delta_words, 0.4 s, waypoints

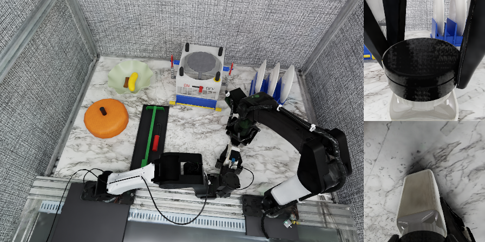R 228 765 373, 1 100 -1, 79 -1 -61, 41. L 223 827 359, 32 3 95, 95 -2 -32, 42. Camera 871, 1 86 51, 100 -1 0

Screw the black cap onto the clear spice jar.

R left 2 away 4 cw 44 close 6 L tipleft 1 close 42
